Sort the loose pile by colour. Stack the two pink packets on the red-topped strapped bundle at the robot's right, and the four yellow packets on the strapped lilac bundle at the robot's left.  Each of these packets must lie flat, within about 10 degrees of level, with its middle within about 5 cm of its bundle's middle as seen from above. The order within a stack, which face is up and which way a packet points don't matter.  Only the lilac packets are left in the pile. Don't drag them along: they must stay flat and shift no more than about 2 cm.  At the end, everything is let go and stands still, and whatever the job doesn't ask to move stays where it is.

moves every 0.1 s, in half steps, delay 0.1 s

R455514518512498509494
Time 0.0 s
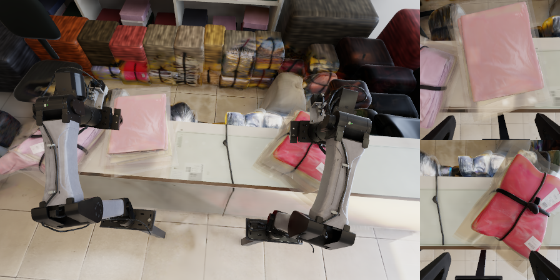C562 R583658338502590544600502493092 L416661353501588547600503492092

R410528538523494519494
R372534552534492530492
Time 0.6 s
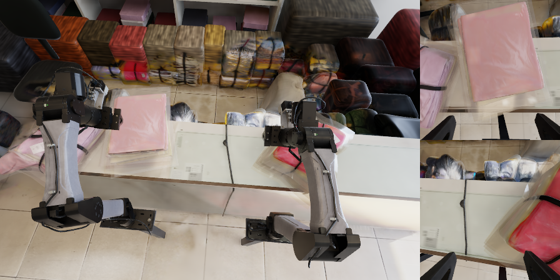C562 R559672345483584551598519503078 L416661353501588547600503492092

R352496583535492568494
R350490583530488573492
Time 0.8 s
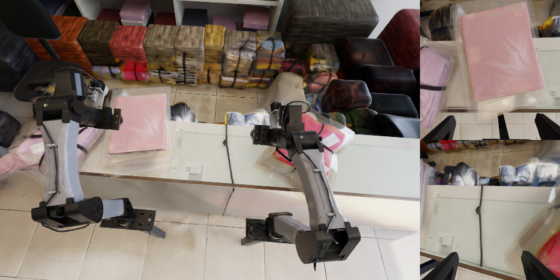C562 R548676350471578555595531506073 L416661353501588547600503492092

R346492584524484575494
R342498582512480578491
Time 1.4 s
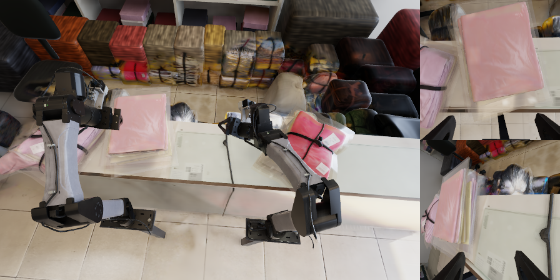C562 R519687364435557551572568514059 L416661353501588547600503492092

R339480558484462579494
R343466558480458577492
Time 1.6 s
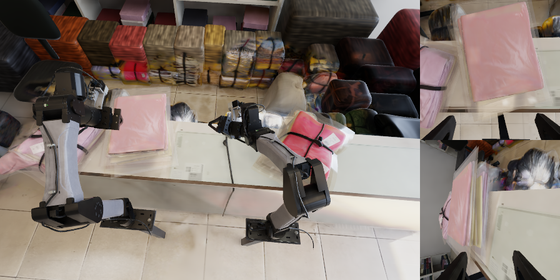C562 R505695370421547540555583511053 L416661353501588547600503492092

R347456556478456575494
R358466543477454567493
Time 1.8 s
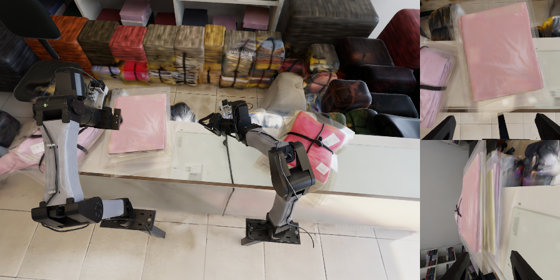C562 R494698376412536530539592507048 L416661353501588547600503492092

R367484530475456561500
R393504513482464551500
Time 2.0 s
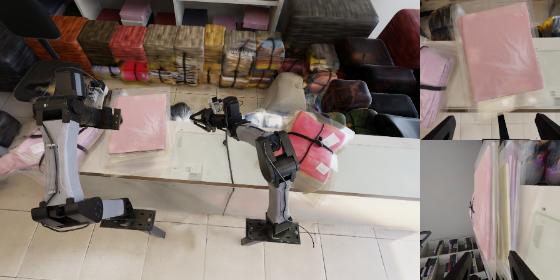C562 R483700381405524520525597502044 L416661353501588547600503492092

R414516502490472543500
R436522495500480536500
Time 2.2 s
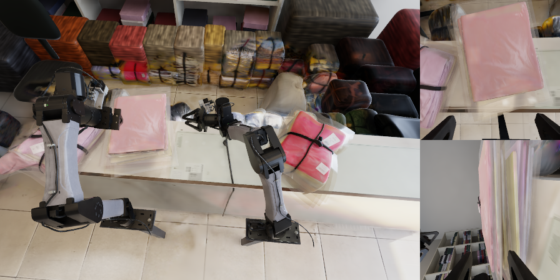C562 R475705383402514512514599496043 L416661353501588547600503492092

R446522499508486532500
R464500498511490525500
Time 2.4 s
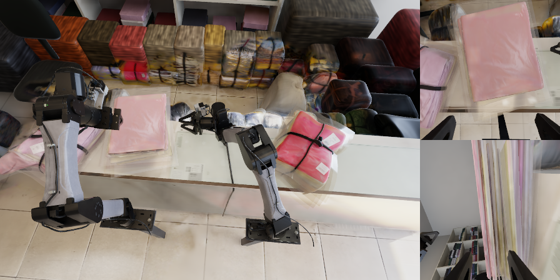C562 R470711383401508508508599492043 L416661353501588547600503492092

R478480497513492519500
R488462497513494513500
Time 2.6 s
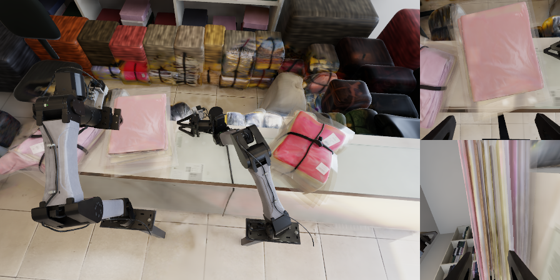C562 R468715383400504507504600492043 L416661353501588547600503492092

R490460498515494511500
R492470498510494508500
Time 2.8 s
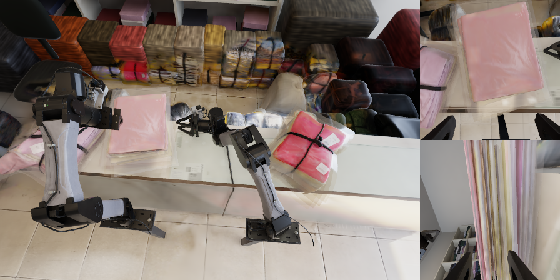C562 R467713383400502507502600493043 L416661353501588547600503492092

R492472498510494508500
R492478496508494506500
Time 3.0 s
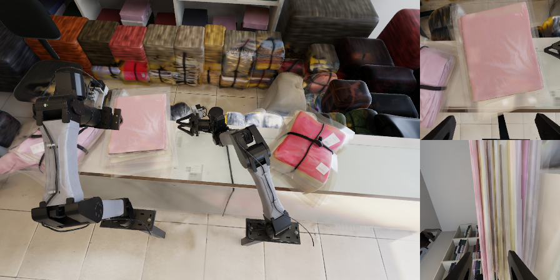C562 R467712383400501507500600495043 L416661353501588547600503492092

R494490496504496504500
R496500494
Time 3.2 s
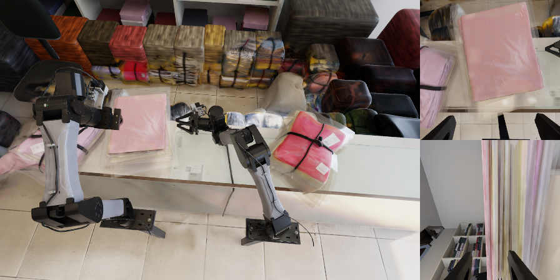C562 R467709383400498506498600498043 L416661353501588547600503492092

R498506496
R500508500
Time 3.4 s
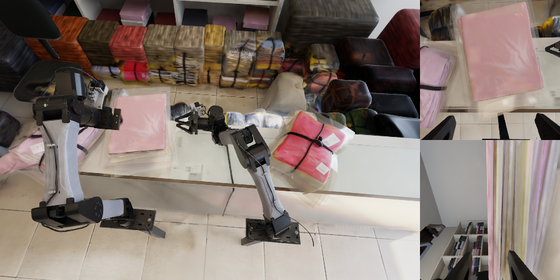C562 R466708383400498505498600499043 L416661353501588547600503492092

R500510502
R502510502
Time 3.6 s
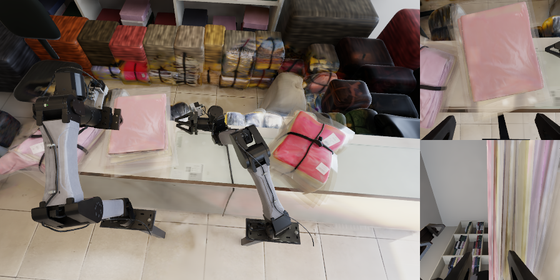C562 R466708382400498504498600499043 L416661353501588547600503492092

R502508502
R502504502
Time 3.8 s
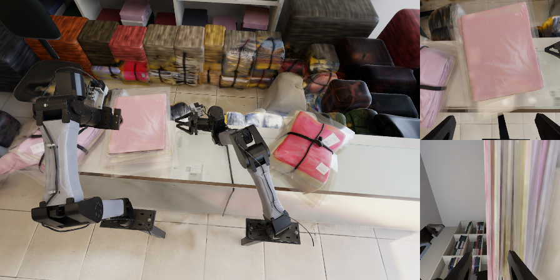C562 R466709382400498504498600498043 L416661353501588547600503492092

hold
hold
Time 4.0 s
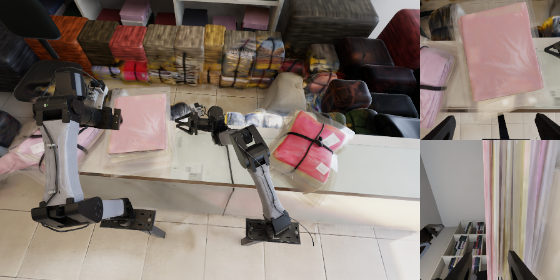C562 R466709382400498504498600498043 L416661353501588547600503492092

R488502503
R474502503
R458502504
R450504502
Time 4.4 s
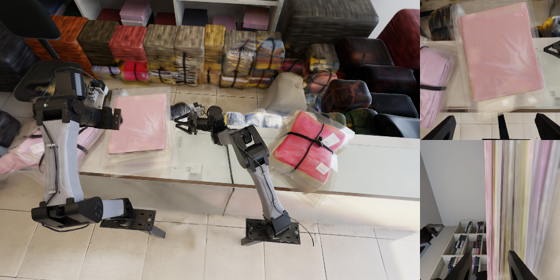C562 R464709383400497503497600499043 L416661353501588547600503492092

R448508505496502496500
R450512510492506494500
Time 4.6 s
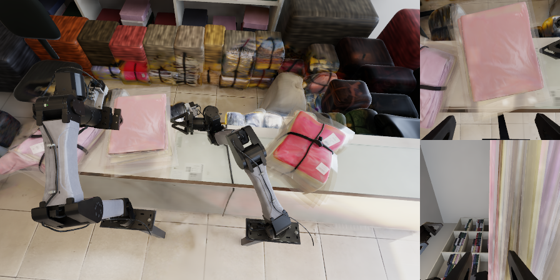C562 R460708382400496501496600501043 L416661353501588547600503492092

R453516514492508494500
R453518514492508494500
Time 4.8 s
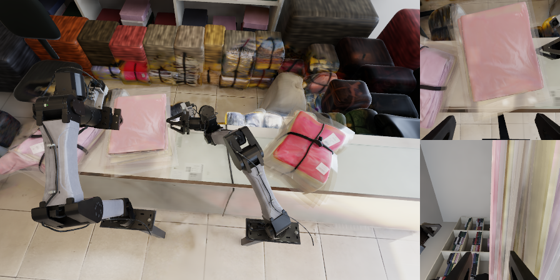C562 R456707382400496500496600502043 L416661353501588547600503492092

R467518514492508494500
R481514511492508494500
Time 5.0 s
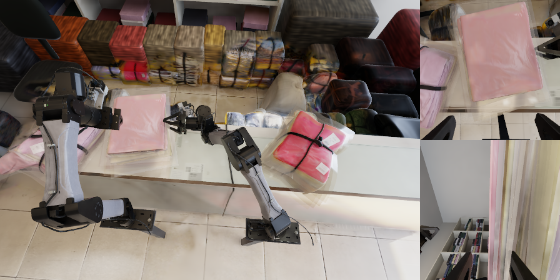C562 R452708382400496501496600501043 L416661353501588547600503492092

R494512510492508494495
R501512514492508494495
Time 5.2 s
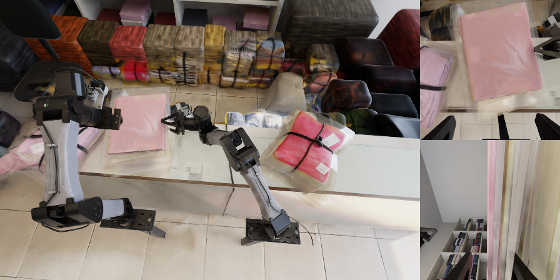C562 R451708382400496501496600501042 L416661353501588547600503492092

R501512512494508496490
R501510512494506496490
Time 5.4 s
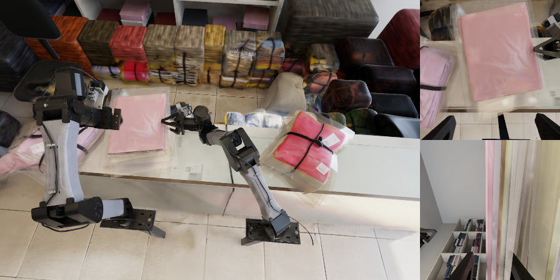C562 R451709382400497501497600500039 L416661353501588547600503492092

R500506510496506496490
R500504508496504498490
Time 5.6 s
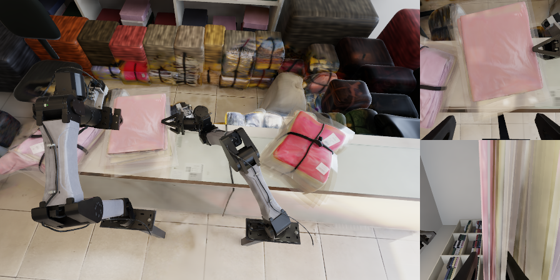C562 R451709382400498502498600499029 L416661353501588547600503492092

R500500506498502498490
R500496502500500500490
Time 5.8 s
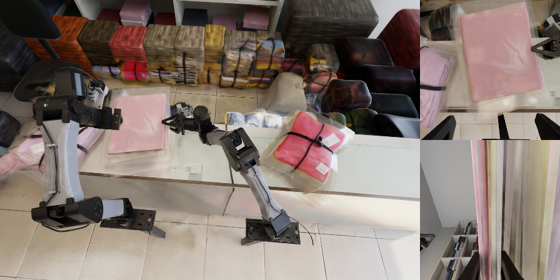C562 R451710383400499504499600497023 L416661353501588547600503492092

R500488502502500500490
R502480502502500502491
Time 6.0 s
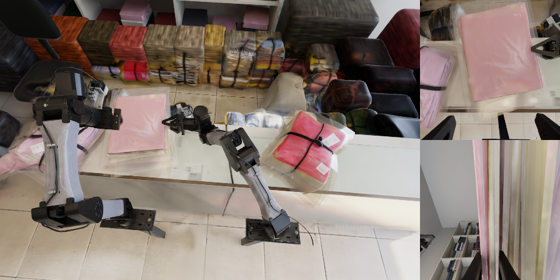C562 R451710383400499504499600497018 L416661353501588547600503492092

R508458500502500502492
R514436499502500502492
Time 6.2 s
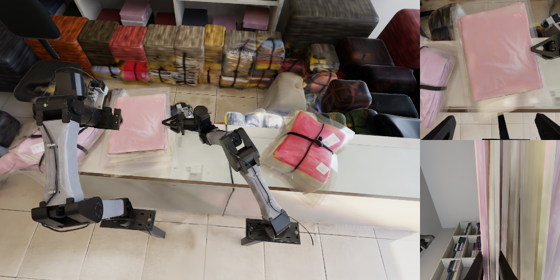C562 R451711383400499504499600496015 L416661353501588547600503492092

R530412497504500502493
R546388494504498502495
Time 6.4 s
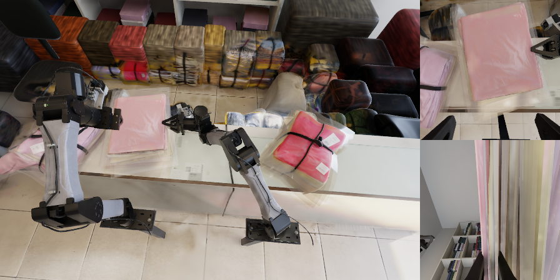C562 R451710383400500504500600496014 L416661353501588547600503492092

R544394494506498504495
R534410498508498506505
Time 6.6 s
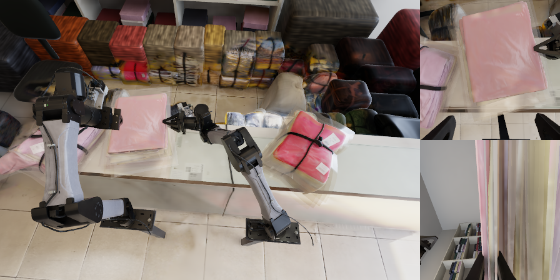C562 R453707383400502505501600493013 L416661353501588547600503492092

R522428493512496507500
R511434485512494507500
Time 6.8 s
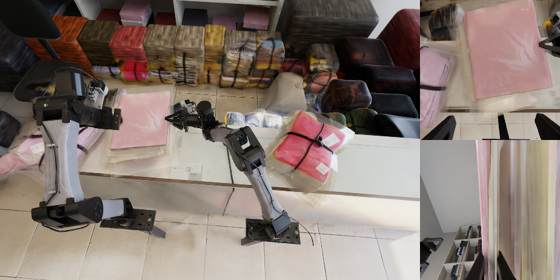C562 R455705385400502507502600492014 L416661353501588547600503492092

R509432482514494507500
R509432482514494507500
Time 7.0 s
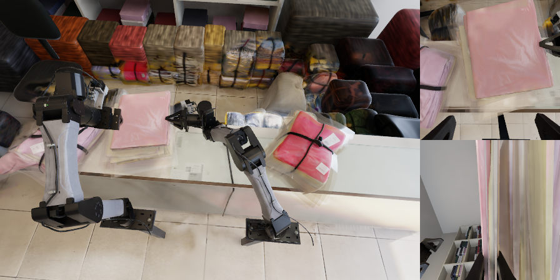C562 R455705385400503507502600491014 L416661353501588547600503492092

R507432484514494507500
R504438490514494509500
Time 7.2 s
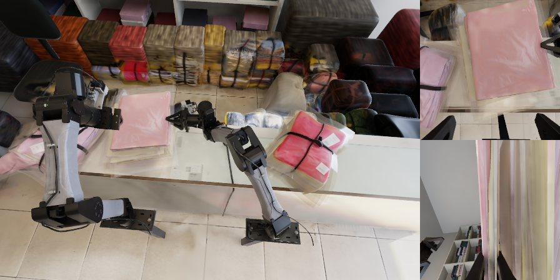C562 R456704384400503506502600491014 L416661353501588547600503492092

R502450496514496507500
R502468498510498506500
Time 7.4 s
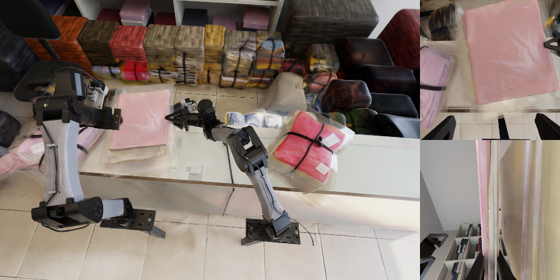C562 R456700383400501505501600493014 L416661353501588547600503492092

R502484502508500504500
R502492504506502504500
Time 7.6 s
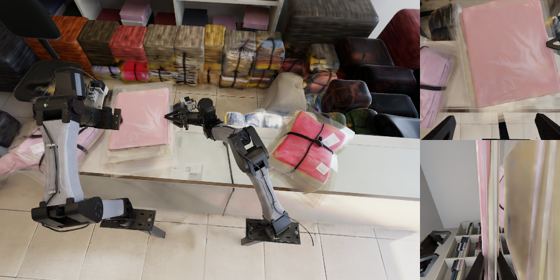C562 R456698382400500503500600494014 L416661353501588547600503492092

R502494506506502504500
R502496504
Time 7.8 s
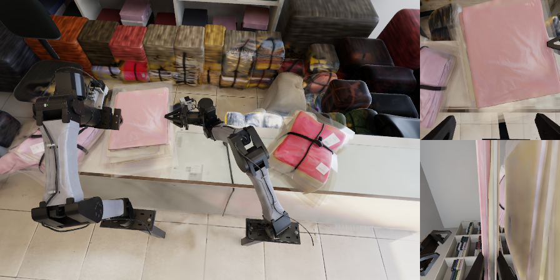C562 R456697382400500503499600496014 L416661353501588547600503492092

hold
hold
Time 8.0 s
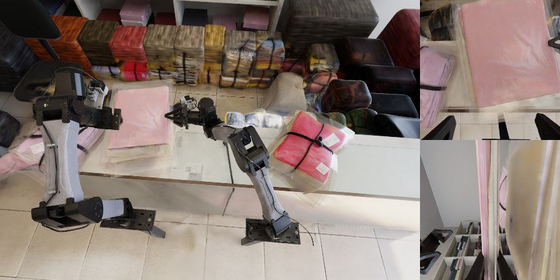C562 R456696382400499504499600497014 L416661353501588547600503492092

R498506502
R498508502
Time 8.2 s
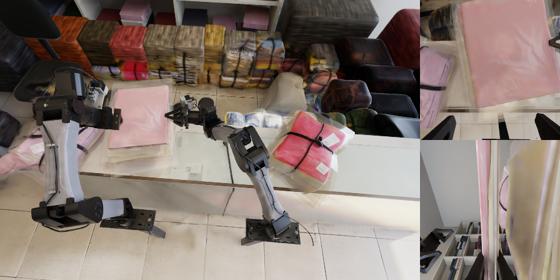C562 R456696383400498504498600498014 L416661353501588547600503492092

R498508502
R498508502
R498508502
R498508502
R522502491498508498500
R543498480498516498500
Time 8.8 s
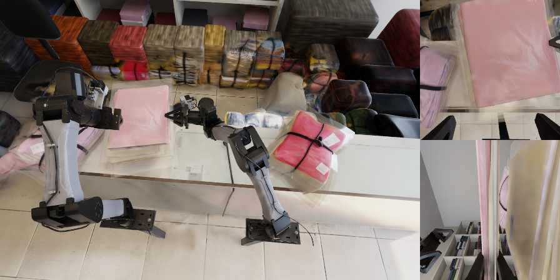C562 R457696382400498504498600498014 L416661353501588547600503492092

R584484462498530498500
R612450458506542502500
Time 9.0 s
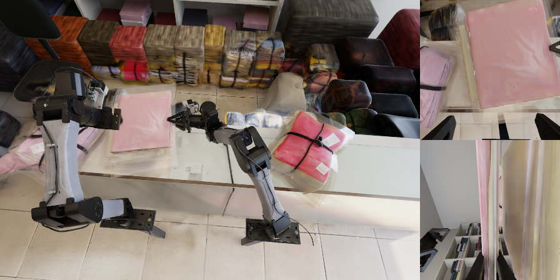C562 R460701378400502506501600493014 L416661353501588547600503492092

R630422458514550505500
R632414462520552507500
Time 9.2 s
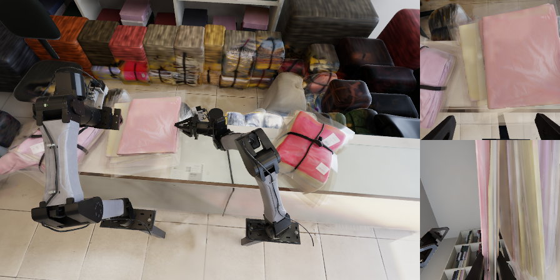C562 R470700373401504516503599489014 L416661353501588547600503492092

R632424462518554505500
R632440460514554503500
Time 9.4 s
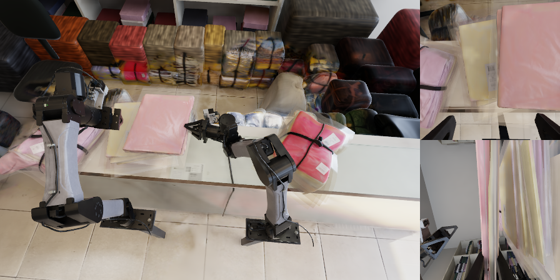C562 R481694368404503529501600492014 L416661353501588547600503492092

R634452459510554502500
R636458461510554500500
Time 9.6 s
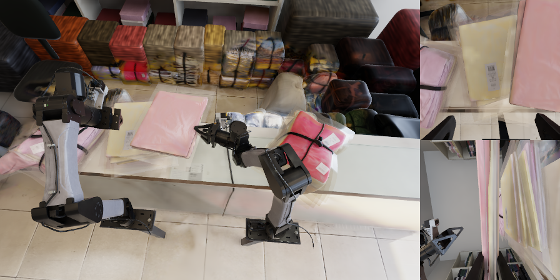C562 R492691362409503541501600493014 L416661353501588547600503492092

R640462461508556500500
R642470461506556498500
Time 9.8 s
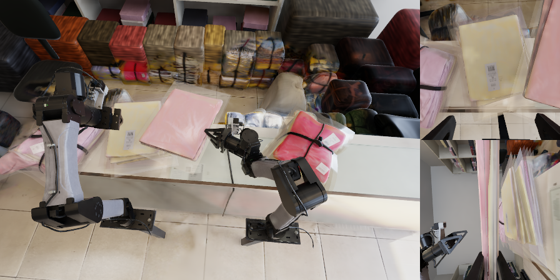C562 R503688358415502552500600495014 L416661353501588547600503492092

R642484461500556496500
R642504461494554494500
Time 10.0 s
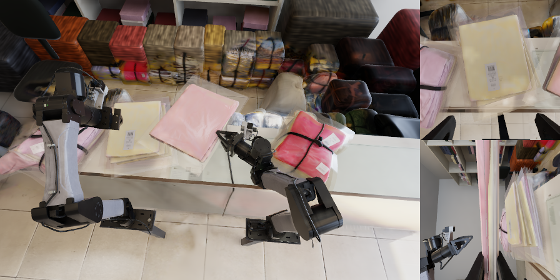C562 R515683353423499564498600500014 L416661353501588547600503492092

R644522461486554493500
R644534459480554493500
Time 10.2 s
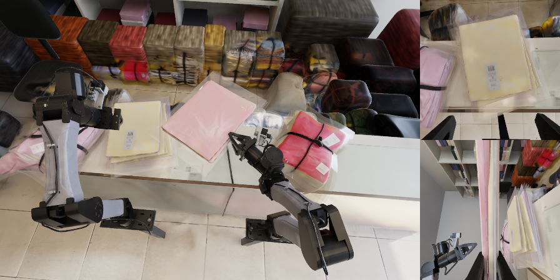C562 R526679349433496574498600503014 L416661353501588547600503492092

R644544459476554493500
R642552457472552495500
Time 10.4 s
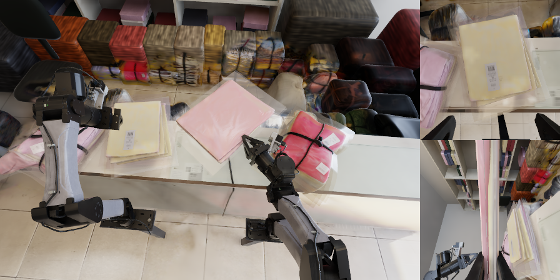C562 R539677345445495583499600505014 L416661353501588547600503492092

R640564457468550498500
R636570453464546500500
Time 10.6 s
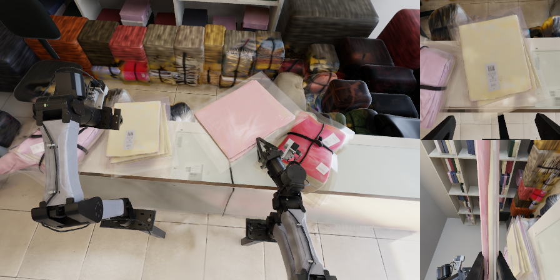C562 R548675342457495590501600506014 L416661353501588547600503492092

R626572450462538504500
R618566448464534508500
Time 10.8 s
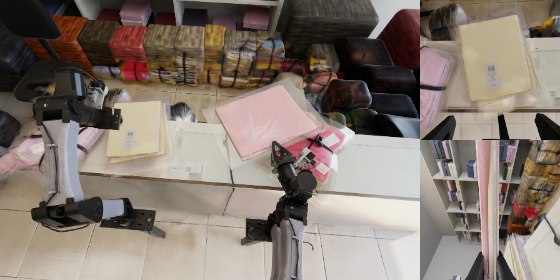C562 R566677337479498598504600503014 L416661353501588547600503492092

R610550447471528511500
R604530447479526511500
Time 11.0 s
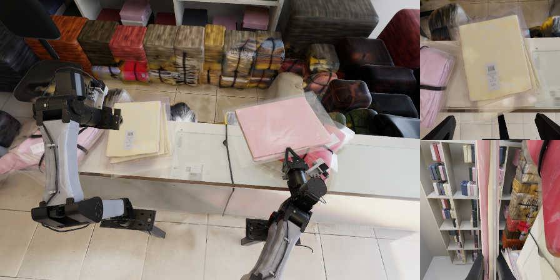C562 R579682332496506600502600494014 L416661353501588547600503492092

R594512451486522507500
R586508460490518504500
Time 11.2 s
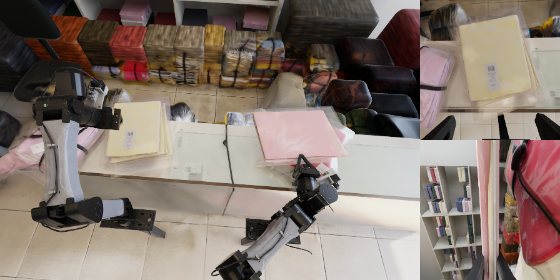C562 R591685327510511599499599489014 L416661353501588547600503492092

R557528477494506504500
R536544492496500504500
